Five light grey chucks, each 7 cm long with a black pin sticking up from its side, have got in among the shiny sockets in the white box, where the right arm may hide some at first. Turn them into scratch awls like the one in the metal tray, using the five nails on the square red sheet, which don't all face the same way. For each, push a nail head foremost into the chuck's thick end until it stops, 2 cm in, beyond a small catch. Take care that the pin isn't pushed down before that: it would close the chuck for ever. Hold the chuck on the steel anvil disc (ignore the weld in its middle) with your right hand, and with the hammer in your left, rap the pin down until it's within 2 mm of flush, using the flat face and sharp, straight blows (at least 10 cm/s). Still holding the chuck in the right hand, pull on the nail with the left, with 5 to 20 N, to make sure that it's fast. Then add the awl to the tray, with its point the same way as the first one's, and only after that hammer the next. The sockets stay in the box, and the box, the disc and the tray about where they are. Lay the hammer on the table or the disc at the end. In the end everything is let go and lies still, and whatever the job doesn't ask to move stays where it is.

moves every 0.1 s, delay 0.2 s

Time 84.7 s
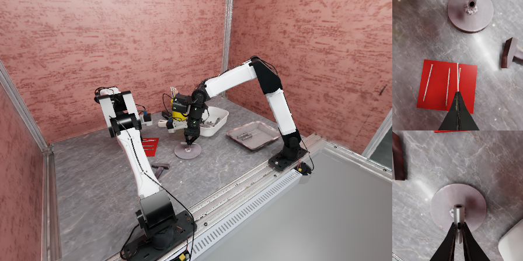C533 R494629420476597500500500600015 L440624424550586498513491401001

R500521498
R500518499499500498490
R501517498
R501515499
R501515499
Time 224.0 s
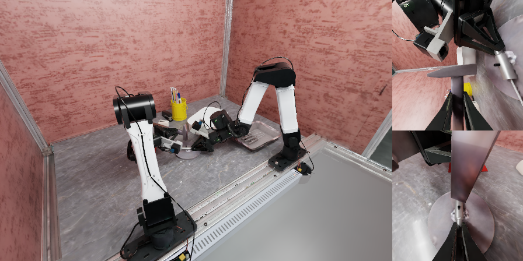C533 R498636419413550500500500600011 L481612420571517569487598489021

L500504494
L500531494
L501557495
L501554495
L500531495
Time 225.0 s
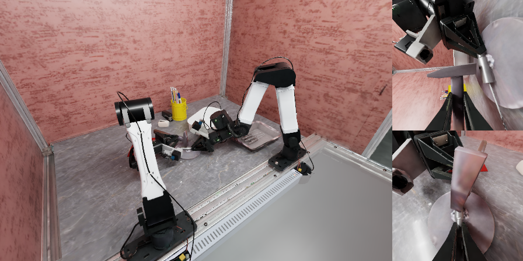C533 R498636419413550500500500600011 L481614420571515568486599492021

L499512496493499498490
L499510496495499499490
L498507497497499500490
L499506497
L500504497
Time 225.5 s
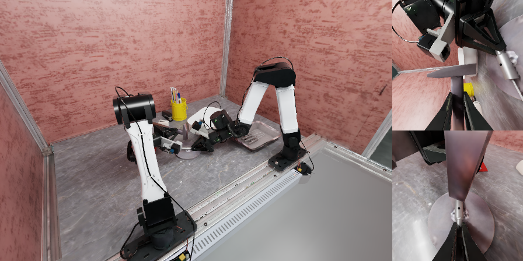C533 R498636419413550500500500600011 L481612420571516568487599490021

L500502498
hold
L500498500
L500498500
L499498500
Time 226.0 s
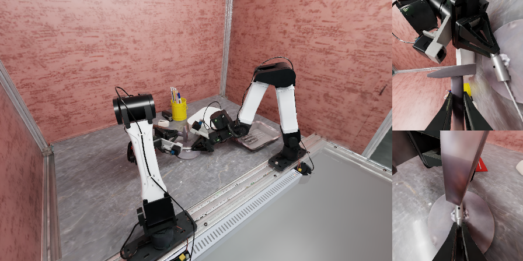C533 R498636419413550500500500600011 L481613419571518568486598489021

L500498500
L500498500
L500498500
L499498500
L500498500
L500498500
hold
L500498500
L500498500
L500498500
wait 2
L496499494498500499490
L492501488496500498490
L483505480489492497490
L477510474483486497490
R501499500 L478519470472474497490
L478526470465465497490
R501497500 L482533467459460497490
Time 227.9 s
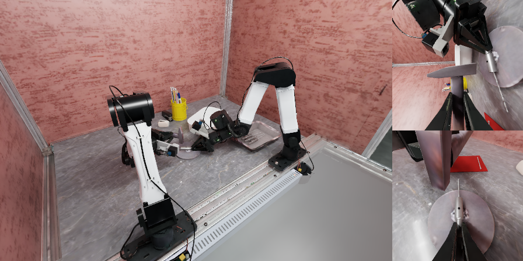C533 R498636419413550500500500600011 L475612412561524576490597477021

R501496500 L483538465456458496490
R500494500 L484538462455457495490
R500493500 L484537459455457494490
R500493500 L486533458457458491490
R499493500 L489529459459459489490
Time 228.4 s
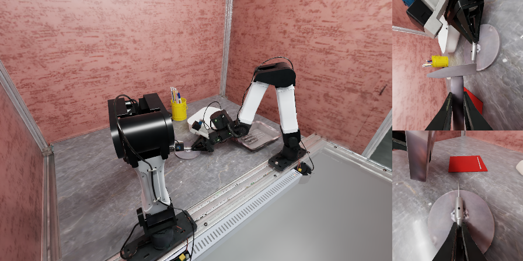C533 R498636419413550500500500600011 L471613403523555580511580442021

R499493501 L491524463464461481490
R499493501 L493516468469461476490
R498493501 L494515468473460471490
R498494501 L496515468474460468490
R497495501 L496513469476460467490
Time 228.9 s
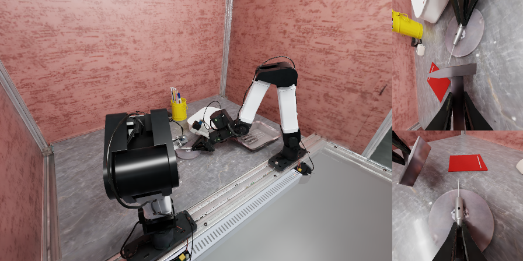C533 R499636419414551500500500600011 L468619393507580559554547430021

R497496501 L496511471476459466490
R497497501 L496512477480462468490
R498497501 L497514482482466470490
R498497501 L499520490488475478490
R498497501 L500523497493483484490
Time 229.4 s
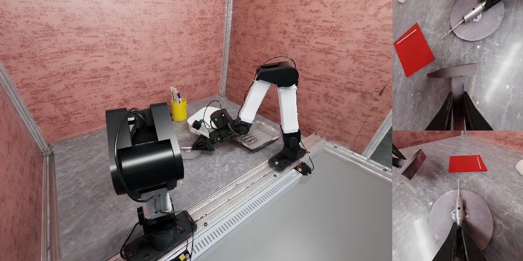C533 R499635419414551500500500600011 L462624385512589545592507461021

R498497500 L503525500496491490490
R497497500 L504527499497496493490
R498497500 L506524495496498494490
R498497500 L506518494495499495490
L505511496496500496490
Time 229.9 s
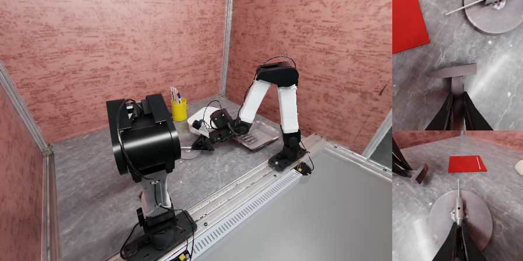C533 R498635419414551500500500600011 L460632383515590541597495474021

L505508497497500496490
L505508496497500496520
L506508495496500496520
L506508494496500496517
L507509492495500496500
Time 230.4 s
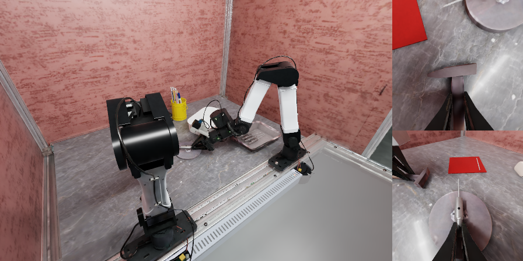C533 R498635419413550500500500600011 L460633384515589543597496475039

L507509492494501496500
L505507492495501497500
L504505493496501498500
L502501496
L502494493496499499500
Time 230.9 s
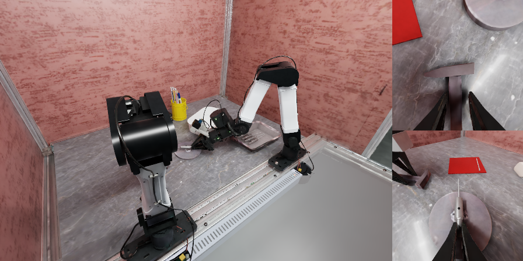C533 R498634419413550500500500600011 L461635383518590539596492475039

L503487489493498499500
L501477501491487497500
L498469514490476497500
L500477529485459493494
L501489535480444489494
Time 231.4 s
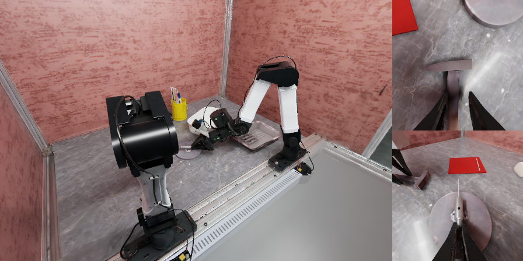C533 R498634419413550500500500600011 L462630383519592535598486483039

L502501535476433487493
L501503534475427488500
L501500535477423494495
L501498535478421498500
L502499536479422501500
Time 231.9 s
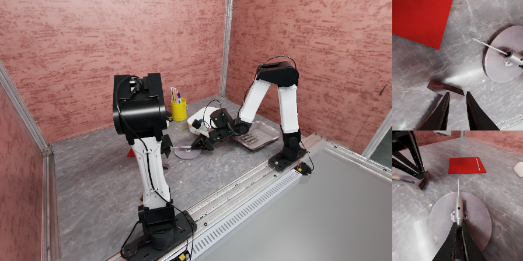C533 R498634419413550500500500600011 L463629400515596522581476553030

L502500537480423503500
L499509530485436503500
L498516522489449503500
L496519504491467504500
L495517498494480504500
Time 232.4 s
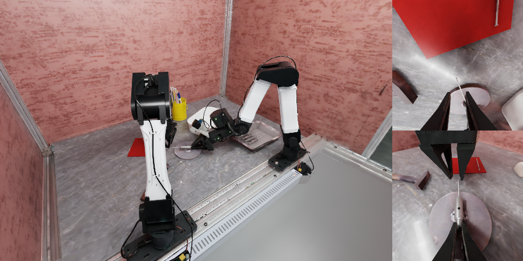C533 R498634419413550500500500600011 L467631417505599512515487598028

L495510495496490505500
L495505496497495505500
L496505495497498505500
L496505495497499505500
L495505495497500505500
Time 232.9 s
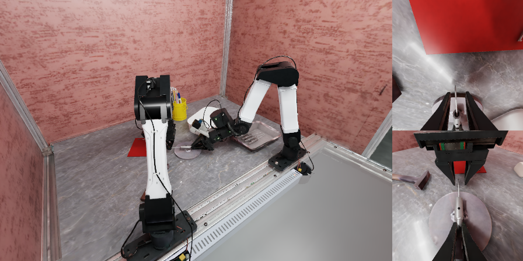C533 R498634419413550500500500600011 L467634417503600509499491600028

L495505495497500505500
L496505495497500504500
L497504496497500502500
L498503496
L499501497
